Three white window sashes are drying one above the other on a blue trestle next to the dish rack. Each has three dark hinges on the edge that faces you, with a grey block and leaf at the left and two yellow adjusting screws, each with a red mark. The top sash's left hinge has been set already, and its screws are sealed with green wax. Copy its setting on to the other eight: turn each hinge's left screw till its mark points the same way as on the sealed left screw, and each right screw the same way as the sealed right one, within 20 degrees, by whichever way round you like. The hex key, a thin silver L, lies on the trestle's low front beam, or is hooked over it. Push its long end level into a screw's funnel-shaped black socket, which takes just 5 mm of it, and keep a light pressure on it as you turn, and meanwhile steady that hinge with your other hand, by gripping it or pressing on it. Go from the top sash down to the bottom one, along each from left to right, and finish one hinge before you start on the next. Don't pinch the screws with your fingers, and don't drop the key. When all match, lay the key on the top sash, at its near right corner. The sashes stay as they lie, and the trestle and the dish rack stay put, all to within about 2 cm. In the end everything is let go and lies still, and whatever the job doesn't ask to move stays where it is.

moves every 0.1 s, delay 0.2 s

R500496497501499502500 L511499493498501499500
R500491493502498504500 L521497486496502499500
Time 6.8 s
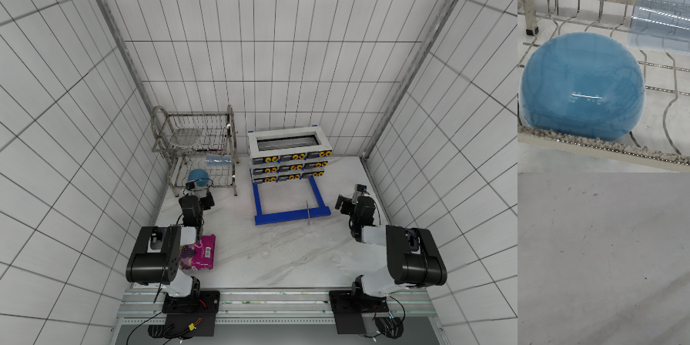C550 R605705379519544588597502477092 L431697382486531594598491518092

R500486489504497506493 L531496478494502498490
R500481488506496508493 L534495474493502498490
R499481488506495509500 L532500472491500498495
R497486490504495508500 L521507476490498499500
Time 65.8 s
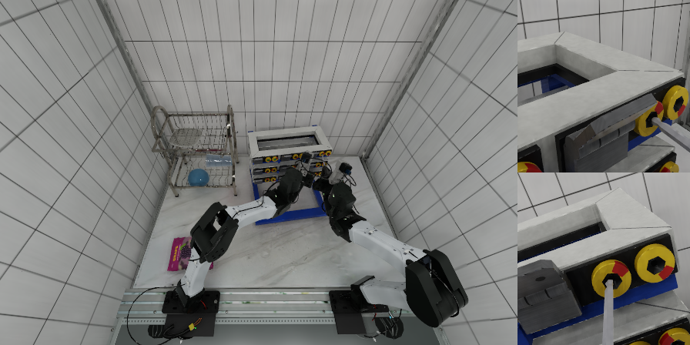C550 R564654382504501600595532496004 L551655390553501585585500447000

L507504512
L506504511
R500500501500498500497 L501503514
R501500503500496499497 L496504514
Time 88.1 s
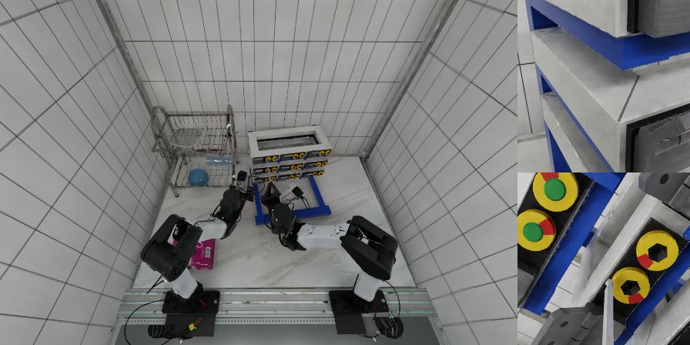C550 R511668373488498599547588508004 L490675387532504595595501468000

R499511504496499504497 L518490491502508498500
R500511503497499501497 L510491494502505498500
R500513502496499499497 L504492497502502499500
R500513502496499498497 L501492499
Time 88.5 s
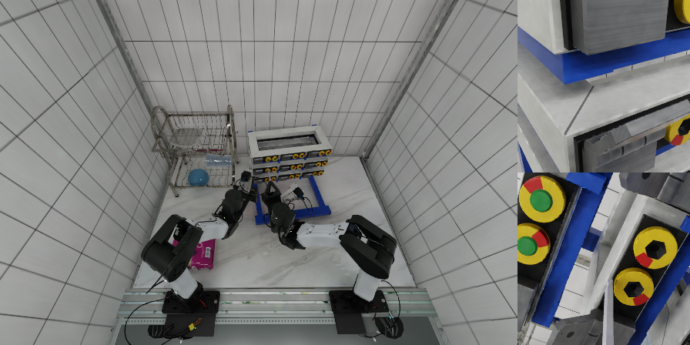C550 R511668374488498599537593507004 L495673385539503592592500461000

R500513501497499498497 L500493499
R500513501497500498497 L499495500
R500513501497500497497 L499498500
R500512500497500497497
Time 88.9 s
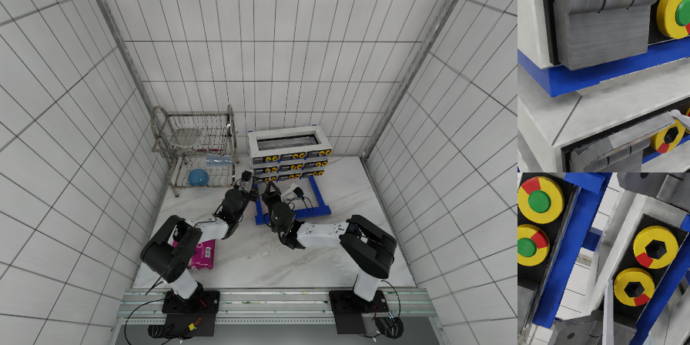C550 R511668375487498599535593507004 L496672384541502591591500459000

R500512500497500497497
R501512500497500496497
R500511500497500496497
R500511500497500496497
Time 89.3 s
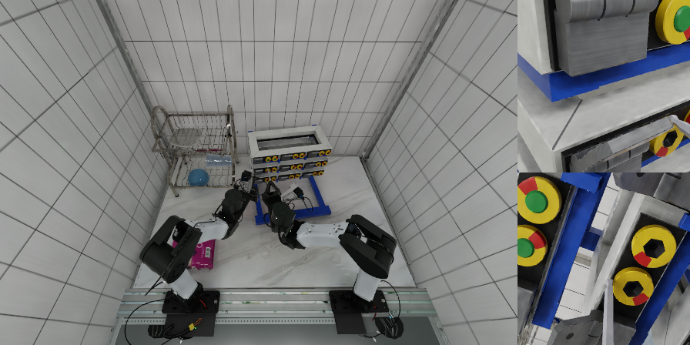C550 R511668375487498599534594506004 L496671384541501591591500459000

R501511500497500496497
R501511500497500496497
R500510500497500496497
R501510500498500496497
R501510500498500496497
R500509500498500497497
R501509500498500497497
R501509496498500497497
R502509492498500497497
R503509486498500497497
R504509481498500497497
R505509479498500496497
R503495482
R500470486507501510497
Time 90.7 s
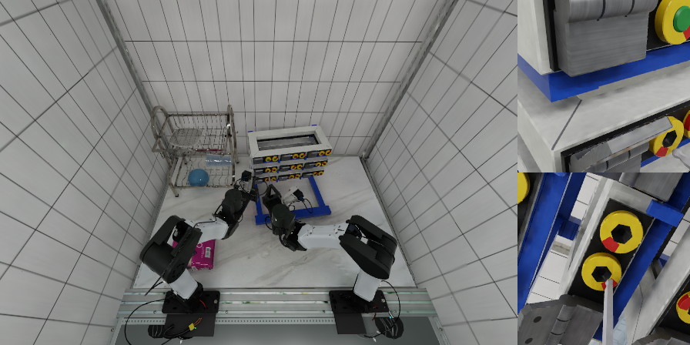C550 R512676373486505599542591501004 L496671384541501591591500459000

R501461488509502513497
R502459486510502514497
R503457486510502515497
R503454487511502516497
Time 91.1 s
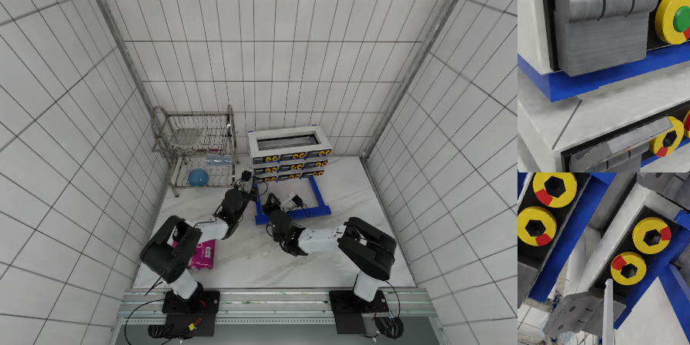C550 R512682369486512598549587497004 L496671384541501591591500459000

R503451489511502517497
R502450492511502517497
R502451494511502517497
R502452495511502517497
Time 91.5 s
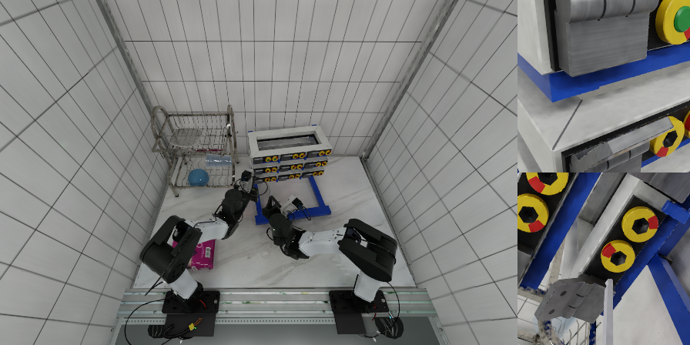C550 R512683367486512598551586496004 L496671384541501591591500459000

R501452495511502517497
R501452495511502517497
R501455496510501516497
R501464498509501514497
